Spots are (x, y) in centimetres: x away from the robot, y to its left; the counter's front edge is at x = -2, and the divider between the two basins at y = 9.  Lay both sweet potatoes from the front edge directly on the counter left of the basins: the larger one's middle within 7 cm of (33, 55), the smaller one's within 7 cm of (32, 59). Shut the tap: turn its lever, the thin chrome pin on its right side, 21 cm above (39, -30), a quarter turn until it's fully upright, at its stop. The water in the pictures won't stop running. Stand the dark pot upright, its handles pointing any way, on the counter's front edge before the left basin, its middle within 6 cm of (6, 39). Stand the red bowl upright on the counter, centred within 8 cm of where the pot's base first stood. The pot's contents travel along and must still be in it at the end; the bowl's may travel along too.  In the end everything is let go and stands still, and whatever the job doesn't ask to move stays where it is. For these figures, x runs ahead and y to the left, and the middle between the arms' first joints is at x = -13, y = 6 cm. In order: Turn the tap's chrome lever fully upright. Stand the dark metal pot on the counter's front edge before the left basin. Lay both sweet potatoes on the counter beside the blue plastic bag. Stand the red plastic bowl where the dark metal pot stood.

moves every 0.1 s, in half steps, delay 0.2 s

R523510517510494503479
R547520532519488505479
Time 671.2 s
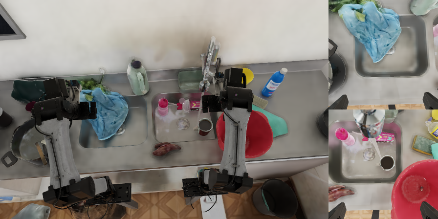C560 R550670354498589546600499505095 L412670348496587548600501507095

R558524542525482509488
R556514555536476509476
R544508567542468508476
R540508571544466508487
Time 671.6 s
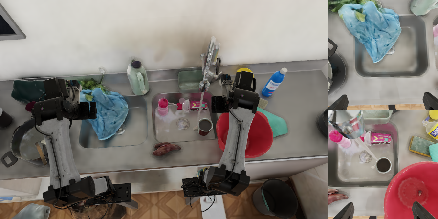C560 R560676358495586551600502506063 L412670348496587548600501507095

R535512580542466508482
R532514586542466508483
R529516589542468508491
R523516590542470508489
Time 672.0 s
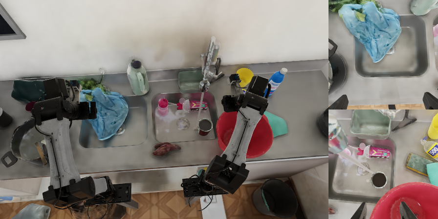C560 R568681368485577563598505518035 L412670348496587548600501507095

R517514591542472508489
R515512593540474509494
R513512593540476509489
R511514593538478509489
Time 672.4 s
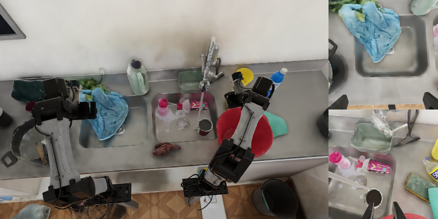C560 R572687381474566571595506530025 L412670348496587548600501507095

R508514590535480507494
R505502562527484506500
R500500557525484507493
R499496553525486507493
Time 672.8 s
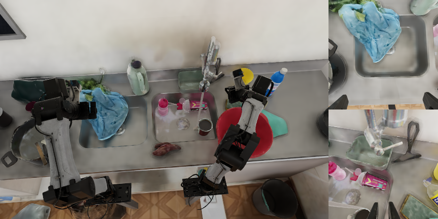C560 R575693394467555576593505537014 L412670348496587548600501507095

R500500555523486507500
R497500551519486507500
R494494543519488507500
R493484537519488505500
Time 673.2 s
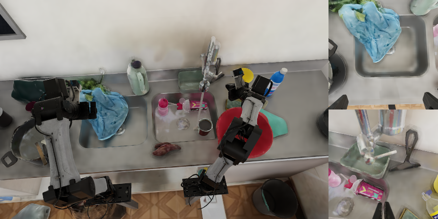C560 R576697400463549579591504541005 L412670348496587548600501507095

R494478531517490504500
R496482527515490504495
R496484527513492504495
R495488525511492507500
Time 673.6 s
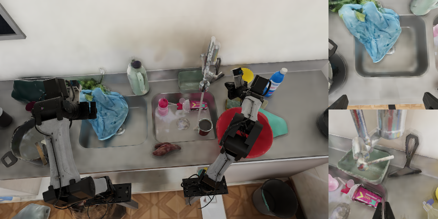C560 R576697404460544580590502544000 L412670348496587548600501507095

R493488525511490507500
R493486521509492505500
R492486517509492505500
R491484511506494503500
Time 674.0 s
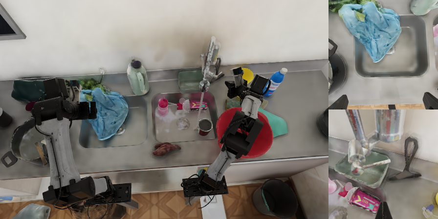C560 R577699407459542581589502545000 L412670348496587548600501507095

R493484509506494503500
R493486507505494503500
R493486507505494503500
R493488507505494503500
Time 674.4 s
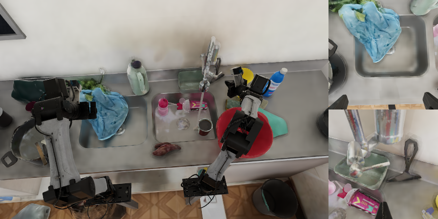C560 R577698408458540581589501546000 L412670348496587548600501507095

R494494503
hold
hold
hold
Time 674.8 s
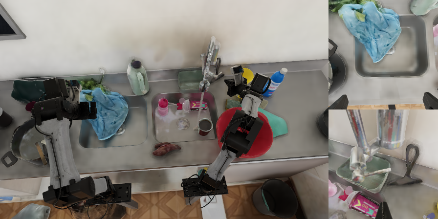C560 R576696409455538581588502548000 L412670348496587548600501507095

hold
hold
R487510526
R475518550
R463526570
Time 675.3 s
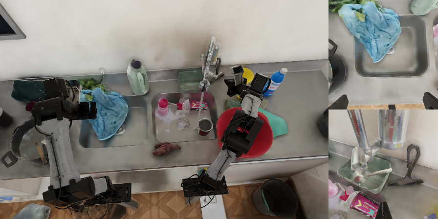C560 R575696409455538581588502548000 L412670348496587548600501507095

R466484563
R477438552499508496500
R487416522501510496500
R480416501503508495500
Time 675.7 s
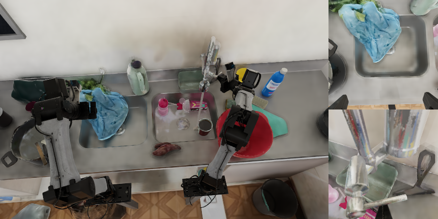C560 R568698419452539579586504550000 L412670348496587548600501507095

R460442477
R455450464
R461458463
R469470468
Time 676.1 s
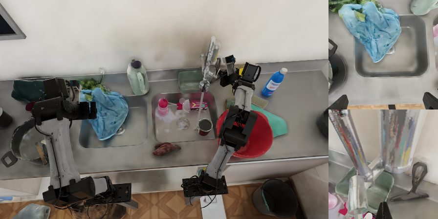C560 R567691420455539580588503548000 L412670348496587548600501507095

R485484478
R485492482
R509478481
R531468479
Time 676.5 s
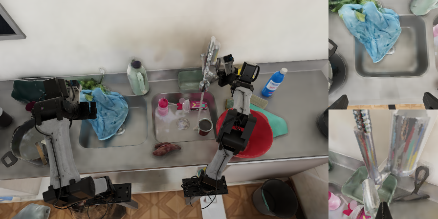C560 R564688417456538581588502547000 L412670348496587548600501507095

R543460478
R550460481
R538486483
R537490475494498501500
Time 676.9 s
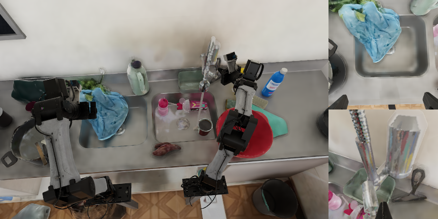C560 R567682417456537582588501547000 L412670348496587548600501507095

R544482466492498501500
R538480468
R527488474
R505508481494498501500
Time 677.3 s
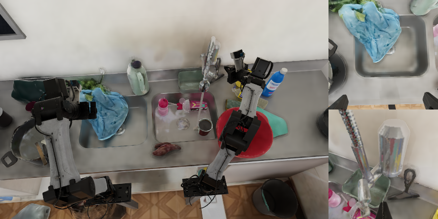C560 R575676414456537582588500547000 L412670348496587548600501507095

R498510486
R501506490
R501504492
R503504494
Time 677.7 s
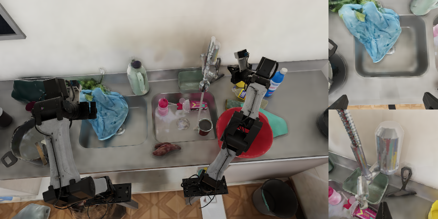C560 R575676413455538581588502548000 L412670348496587548600501507095

R503502495
R503500495
R504498497
R504498497
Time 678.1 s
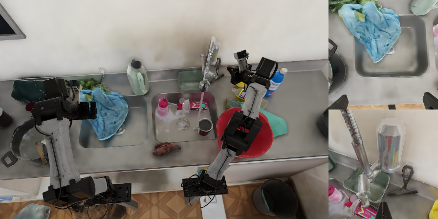C560 R575677412455539580587502549000 L412670348496587548600501507095

hold
hold
hold
hold
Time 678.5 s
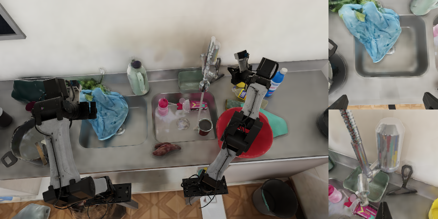C560 R576677412455539580588502548000 L412670348496587548600501507095

R515492474496510501500 L474516500498494500490
R529486449494518501500 L448530501496488499490
R542482427490526501500 L428544502494484499495
R547470419490530499500 L424548507496486499491
R545470419490530499500 L427548510498490498491
R544482421486530502500 L429546512498490498495
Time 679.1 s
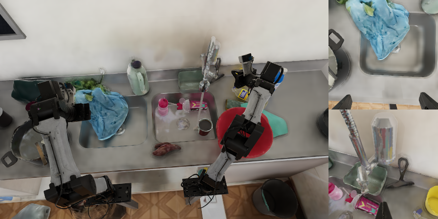C560 R580676405461541582591504541000 L404675347493589545599501515083

R544492421484530502500 L427544512500492498490
R543498419482532504500 L427546514498492498490
R543498417480532505500 L427548512498492498494
R539496416480534505500 L427550512498492498487
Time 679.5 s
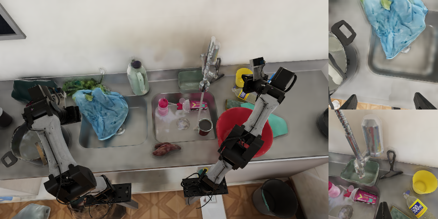C560 R588671392473544586596504528000 L392683347490591541597500524069

R539496416482534502500 L427552510500492498488
R537496414482534504500 L426550508500492498494
R534500412480536505500 L427552510500494498487
R534502410480536505500 L427552510500494498487
